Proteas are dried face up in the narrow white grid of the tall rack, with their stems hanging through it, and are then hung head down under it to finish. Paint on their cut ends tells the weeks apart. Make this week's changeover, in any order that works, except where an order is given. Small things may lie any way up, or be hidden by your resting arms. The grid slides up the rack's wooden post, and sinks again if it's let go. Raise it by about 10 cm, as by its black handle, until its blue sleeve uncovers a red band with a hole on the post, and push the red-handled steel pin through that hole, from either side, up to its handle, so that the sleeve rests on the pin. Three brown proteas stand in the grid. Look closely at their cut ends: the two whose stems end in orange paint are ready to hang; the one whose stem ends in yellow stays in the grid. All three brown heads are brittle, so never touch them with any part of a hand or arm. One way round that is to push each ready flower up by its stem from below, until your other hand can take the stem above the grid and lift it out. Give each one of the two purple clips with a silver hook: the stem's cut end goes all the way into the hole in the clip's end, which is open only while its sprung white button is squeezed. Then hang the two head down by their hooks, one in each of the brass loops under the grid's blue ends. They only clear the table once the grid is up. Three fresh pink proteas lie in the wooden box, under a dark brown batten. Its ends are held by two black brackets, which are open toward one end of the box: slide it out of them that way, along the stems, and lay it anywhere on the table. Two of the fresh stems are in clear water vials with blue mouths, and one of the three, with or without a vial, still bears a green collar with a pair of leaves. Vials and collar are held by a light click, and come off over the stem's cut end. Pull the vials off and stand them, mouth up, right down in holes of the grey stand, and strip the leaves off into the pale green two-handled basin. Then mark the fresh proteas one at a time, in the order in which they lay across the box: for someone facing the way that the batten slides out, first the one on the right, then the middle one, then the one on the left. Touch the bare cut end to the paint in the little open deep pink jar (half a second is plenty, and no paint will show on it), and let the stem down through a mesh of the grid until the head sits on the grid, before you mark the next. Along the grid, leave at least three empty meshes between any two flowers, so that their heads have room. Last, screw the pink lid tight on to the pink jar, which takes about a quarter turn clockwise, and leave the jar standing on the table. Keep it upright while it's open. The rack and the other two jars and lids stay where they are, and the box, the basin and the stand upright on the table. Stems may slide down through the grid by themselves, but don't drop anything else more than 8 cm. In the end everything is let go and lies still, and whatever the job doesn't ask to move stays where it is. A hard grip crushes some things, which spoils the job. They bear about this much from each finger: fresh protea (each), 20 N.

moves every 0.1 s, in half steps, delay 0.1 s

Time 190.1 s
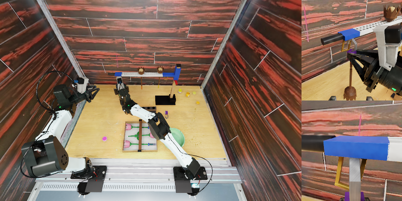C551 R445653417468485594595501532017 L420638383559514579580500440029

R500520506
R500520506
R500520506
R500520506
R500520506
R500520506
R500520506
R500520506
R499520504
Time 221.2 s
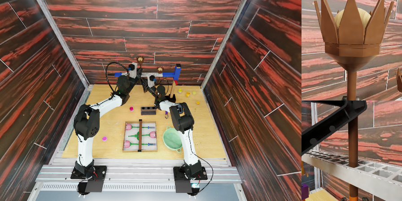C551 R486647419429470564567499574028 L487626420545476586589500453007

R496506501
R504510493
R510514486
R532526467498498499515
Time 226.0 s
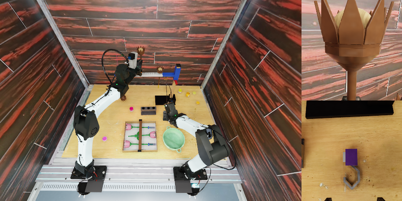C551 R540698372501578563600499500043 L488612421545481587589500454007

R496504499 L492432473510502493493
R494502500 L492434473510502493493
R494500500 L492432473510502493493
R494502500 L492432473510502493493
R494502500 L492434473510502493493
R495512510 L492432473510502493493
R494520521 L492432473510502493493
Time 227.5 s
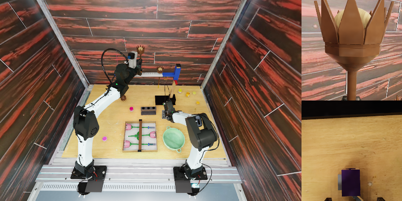C551 R540710383502580560600499498043 L488610421545481587589500454007

R493508525505496503500 L493446477509502495493
R495510525505496503500 L493446477509502495493
R496512522505496503500 L493446477509500495493
R497510518505496503500 L493446477509500495493
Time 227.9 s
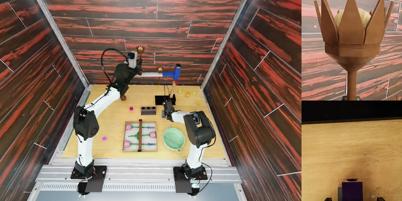C551 R540712385502579561600499498043 L488610421545481587589500454007

R496508520503496503500 L493446477509502495493
R496508520503496503500 L495448476509502495493
R496508520503496503500 L495448478509502495493
R496506514 L494448479509502495493
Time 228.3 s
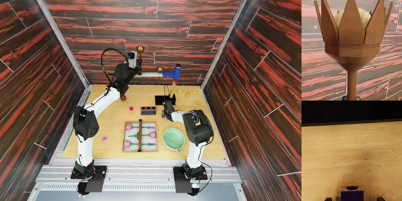C551 R540714387501579561600499498043 L488610421545480587589500454007

R497504509 L494448479509502495493
R497500509504496501500 L494448479509500495493
R497500509 L494448479509502495493
R497500509 L494448479509502495493
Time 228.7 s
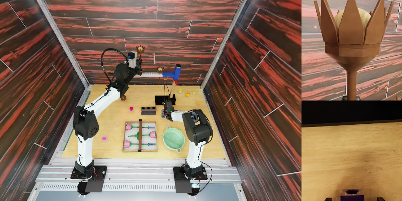C551 R540714387501579561600499499043 L488610421545480587589500454007

R498502507 L494448479509502495493
R498502507 L494448479509500495493
R497502505 L494448479509500495493
R497502505 L494450479509500495493
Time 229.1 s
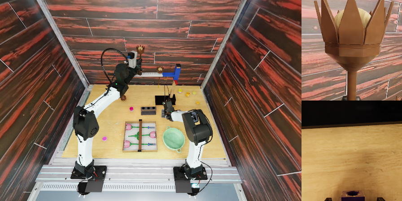C551 R540714387501579561600499499043 L488609421545480587589500454007

R497502505 L497458482507502496493
R497502505 L497464484505502496493
R497502505 L498466486505502496493
R499502504 L498466486505500496493
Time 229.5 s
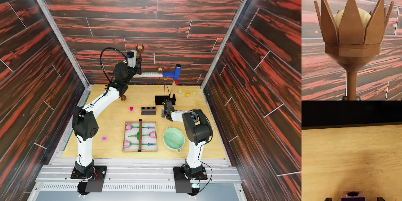C551 R539714388501578562600499499043 L487607420545479587589500454007

L498466486505500496493
L498468486505500496493
L498470486505502496493
L498468486505502496493
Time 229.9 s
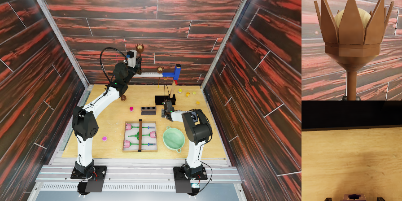C551 R539714388501578563600499500043 L487607420545479587589500454007

L498468486505502496493
L498470486505502496493
L498470486
L498468486505500496493
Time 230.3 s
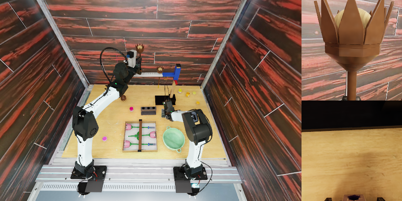C551 R539714388500578562600500500043 L487607420545479587589500454007

L498468486505500496493
L498470486505502496493
L498468486505502496493
L498468486505502496493
R499502498498500501460 L498470486505500496493
R499502498498500501460 L498468486505500496493
R499502498498500501477 L498468486505500496493
R499502498500500500481 L498468486505502496493
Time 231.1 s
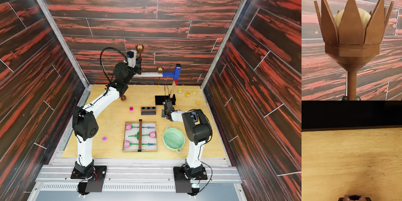C551 R539714388500578562600500500019 L487607420545479587589500454007

R501502498498500501481 L498470486505502496493
R501502498498500501481 L498470486505502496493
L498470486
L498470486
L498468486505500496493
L498470488
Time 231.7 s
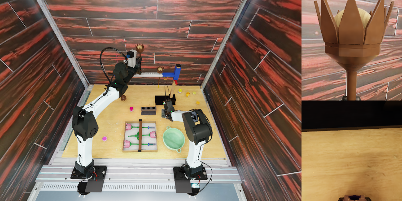C551 R539714388499578562600500501019 L487606420545478587589500454007

L499476490
L502486493
L503492495
L503492495
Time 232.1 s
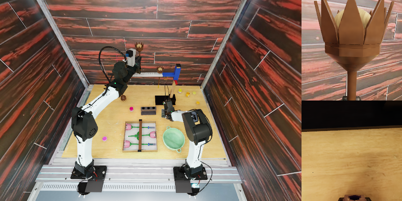C551 R539714388499578562600500501019 L487604419545477586589500454007

L503492495
L503492495
L503492495
L501492498
L499494498
L499496498
hold
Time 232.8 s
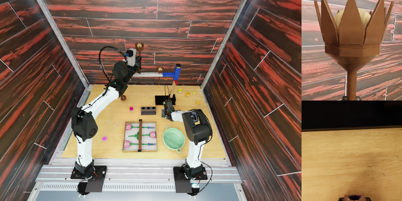C551 R539714388499578562600500501019 L487603418545476586589500454007

hold
hold
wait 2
R500486500 L500502487
R499472498 L500502473
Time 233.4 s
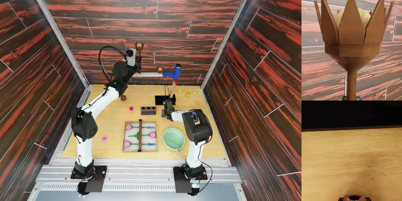C551 R539714388499579562600500501019 L487603418545476586589500454007

R498446499 L501504443
R494420500504498501490 L500506425
R492418507509498501490 L501506441
R482414516520496504490 L500506452501498498493
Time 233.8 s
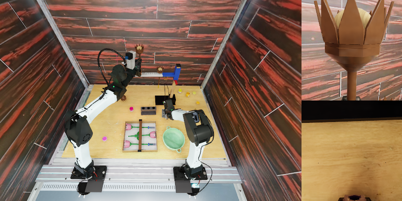C551 R540710386501582558600499501019 L488602406547476585588499452007

R476424516525494507490 L500518460499498498493
R471434515527492506490 L505542475492498500493
R469438514531490507490 L511548488491500499493
R461436516538488507490 L516552504489502497493
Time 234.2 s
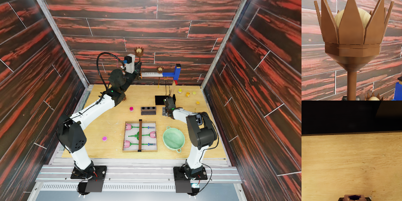C551 R539704386499578562600500502019 L489602400547475585587498451007

R456432520543486510490 L517562509486504494493
R455428524543488510490 L518564511486506494493
R458424527543488510490 L521566513485506492493
R456418528545488511490 L523572514483506493493
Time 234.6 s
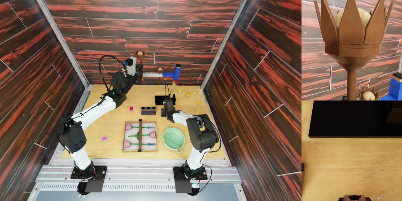C551 R535702386494572569600502507019 L491606399548477585586494450007

R455416524550486512490 L528578517483508493493
R455418524547488511490 L531584518482508495493
R457420524545488511490 L532592522480508496493
R456412526548488513490 L534598523478508496493
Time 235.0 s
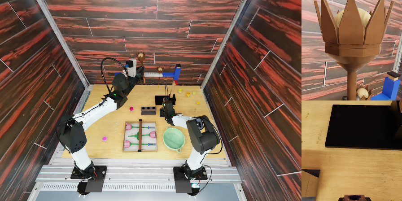C551 R531699387489563577599503512019 L493609399549478584584487448007

R455410522550488514490 L534602523478508496493
R455410518548488513490 L540610521476510497493
R457410517546488513490 L542616523475512495493
R457406517548488513490 L539608519477510494493
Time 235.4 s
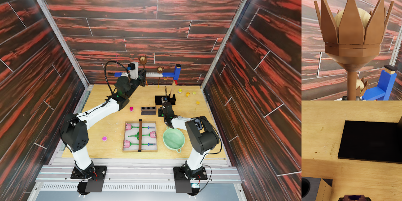C551 R527695388484553583598504517019 L496616400551481584582480446007

R457404515550486514490 L535598519480510496493
R456408513548486515490 L526580515485508498493
R460412512546488513490 L519562513488506502493
R457414511546488513490 L514558512490504503493
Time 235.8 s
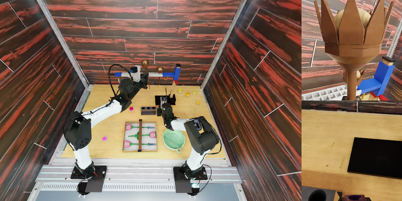C551 R524689389478541589597504522019 L499621400553484583580475445007

R454416508548486513490 L514558512491504505493
R457426505543486512490 L514558512491504505493
R461432503541486511490 L514560512491504505493
R461430502541488512490 L512560513491502505493
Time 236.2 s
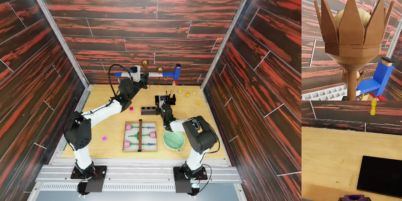C551 R519684390473528592596503527019 L499621400553483583579475445007

R458428500544486514490 L513560515491502505493
R457430496543486512490 L513560515491502505493
R461430495541486512490 L515560514491502505493
R463426495543486512490 L513560515489502505493
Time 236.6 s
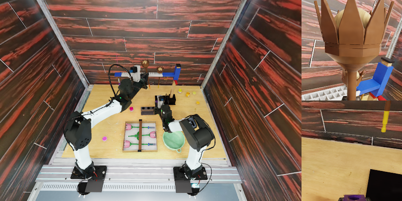C551 R515680391468516593595502533019 L499621400553483583579475444007

R462424493543486512490 L513560515489502505493
R462426493543486512490 L513562515489502505493
R464426492541488512490 L513562515489502505493
R466426492540488513490 L513562515489502505493
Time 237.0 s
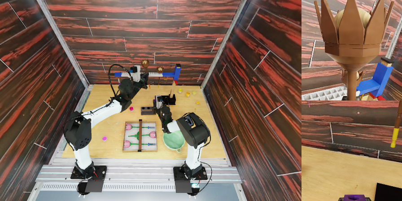C551 R511677391463504593593500537019 L499621400553483583579475444007

R469424493537490512490 L513562515489502505493
R471422494535490512490 L513562515489502505493
R475428493531492512490 L512558513492502507493
R477434492531492512490 L509542508493502504493
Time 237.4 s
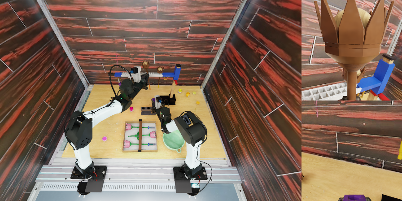C551 R509674392460496591592499540019 L500626402553487584579474445007

R476438491531492512490 L505516503
R476442491528492510490
R480444489524494509490 L499494498
R484444488522496510490 L501494498
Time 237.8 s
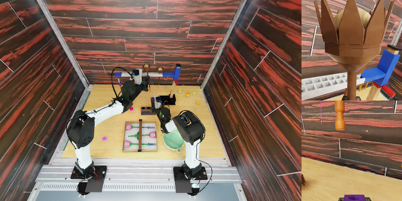C551 R508672392458492590591498542019 L501629402554489584580474445007

R486448490519496509490 L501494498
R487450491519496509490 L501494498
R489452491519496509490 L499494498
R489452491519496509490 L499494498
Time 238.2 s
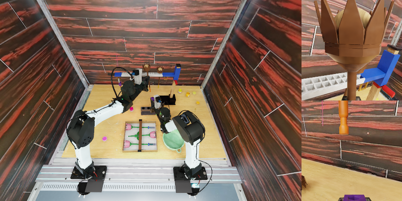C551 R507672392458491590591498542019 L501629402554489584580474445007

R489454491517496507490 L501494498
R489456491517498507490 L499494498
R489458491517498507490 L499494498
R489458493517498507490 L499494498
R489458493517498507490 L499494498
R489458493517498507490 L499494498
R489458491517498507490 L500494500
R491458492517498507490 L500494500
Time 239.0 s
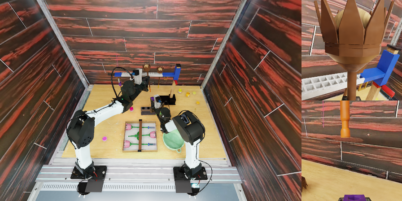C551 R507671392457489590590498543019 L501629402554489583579474445007

R491460492515498508490 L500494500
R496464493512498507490 L500494500
R494466494512498507490 L500494500
R494466494512498507490 L500494500
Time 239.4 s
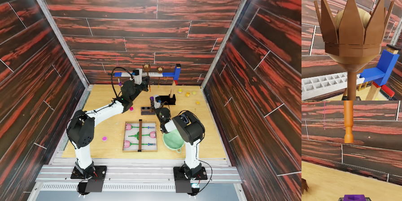C551 R506670391457488590590498543019 L501629402554489583579474445007

R496468493512498507490 L500494500
R496468493512498507490 L500494500
R494468494512498507490 L500494500
R494468494512498505490 L500494500
R494468494512498505490 L500494500
R496468495512498505490 L500494500
R494468495512498507490 L500496500
R493458496511498507490 L500496500
R489450497511498507490 L500494500
R487444498510498505490 L500496500
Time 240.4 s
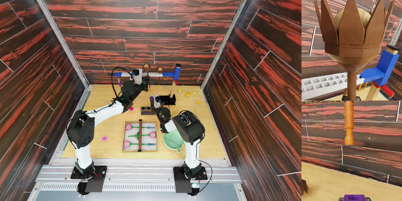C551 R506669392457487589590497543020 L501629402554488583579474445007

R487440498510498505490 L500496500
R490442495510498505490
R493442492512498507490
R495448491512498507490
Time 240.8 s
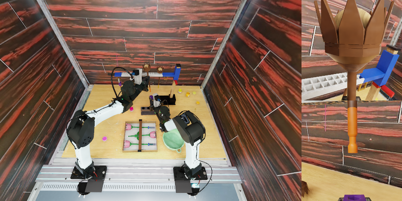C551 R505668393457488589590497543020 L501629402554488583579474445007

R495450491512498507490 L500496500
R497450490512498507490 L500496500
R497450490512498507490
R495450491512498507490
R495450491512498507490
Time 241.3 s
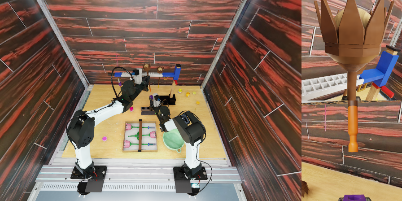C551 R505668393457489589590497543020 L501629402554488583579474445007

R497448490512498507490
R497448490513498509490
R497448490513498509490
R497446490513498509490
R497446490513498509490
R497446490515498508490
R497448490513498509490
R497446490513498509490
R497446490513498509490
R497446490513498509490
R497446490513498509490
R497446490513498509490
R495452491512498507490
R496466493510500505490
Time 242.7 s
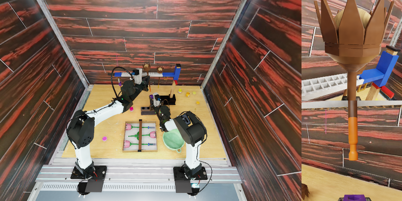C551 R505664392457486589590497543020 L501629402554488583579474445007

R496482495507500502490
R499492498
R501492498
R502492499
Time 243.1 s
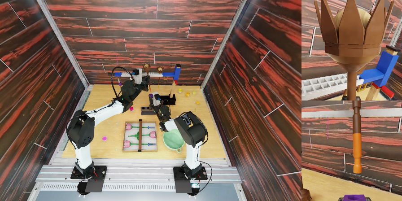C551 R504663392456484588590498544020 L501629402554488583579474445007

R502492499
R502492499
R502492499
R502492499
R502494499
R502496499
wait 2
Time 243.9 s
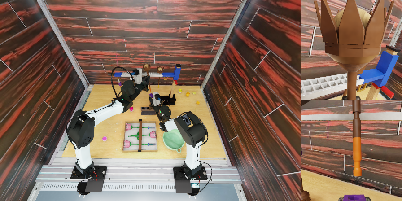C551 R504662391456482588590497544020 L501629402554488583579474445007

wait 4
R504502505
R507502508
R507502510
R504502507
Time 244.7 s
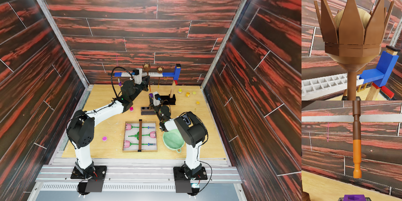C551 R504661392456482588590497544020 L501629402554488583579474445007

R504504507
R506506506
R506506506
R506506506
R506506505
R504506505
R504506505
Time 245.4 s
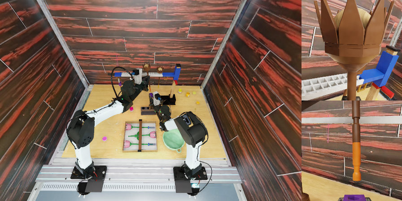C551 R504661392456481588590497544020 L501629402554488583579474445007

R503506503
R503506503
R504506505
R503506503
R504506505
R501506504
R503506503
R503506503
R503506503
R503506503
R503506503
R501506504
R501506504
R501506502
R499506502
R499506502
R499506502
R499506502
R499508502
R499508502
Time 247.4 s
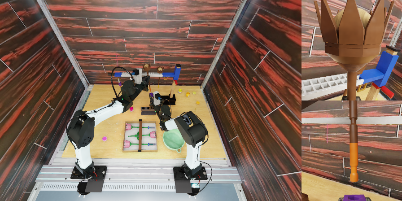C551 R505660392456481588590497544020 L501629402554488583579474445007

R500506500
R500506500
R500508500
R500506500
R500506500
R500506500
R500506500
R499500502
R499494502502500501490
R499486502
R499480502505500503490
R498478501507498502490
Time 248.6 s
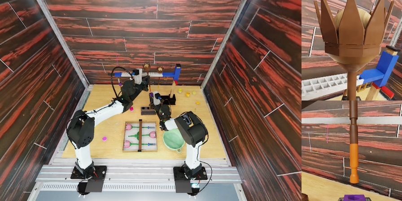C551 R505660393456481588590497544020 L501629402554488583579474445007

R498478501507498502490
R498476501507498502490
R499472502507500502490
R501474502507500502490
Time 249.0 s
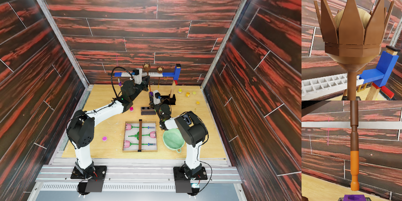C551 R504658393456479587589497545020 L501629402554488583579474445007

R501474502507500502490
R501474502507500502490
R500476500507500502490
R500474500507500502490
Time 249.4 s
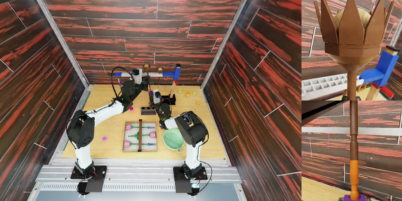C551 R504656394456477587589497545020 L501629402554488583579474445007

R500472500507500502490
R500474500507500502490
R498472501507502502490
R499472502507502504490
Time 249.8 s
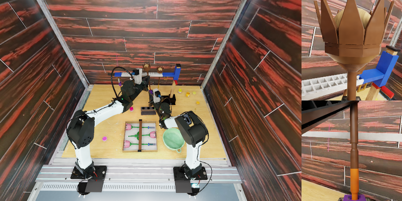C551 R504654394456476586589497545020 L501629402554488583579474445007

R499472502507502504490
R499474502506502505490
R499476502506502505490
R497476503506502505490
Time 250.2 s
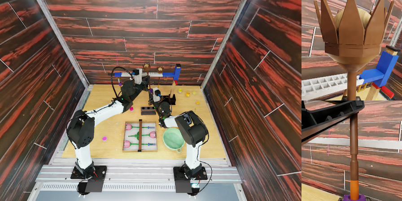C551 R503652395456473586589497545020 L501629402554488583579474445007

R497476503506502505490
R499474502506502505490
R498474501506502505490 L500506500
R498472501507500504490 L500508500
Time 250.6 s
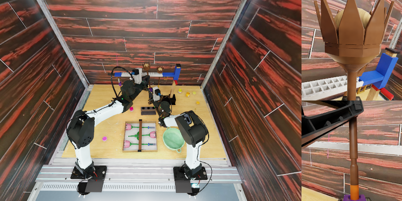C551 R503650396457472586590497544020 L501628402554487583579474445007

R496466501508500506490 L502508499
R497464503510500505490 L502510499
R497464503511502507490 L502512499
R498468501508502506490 L504516499495504504493
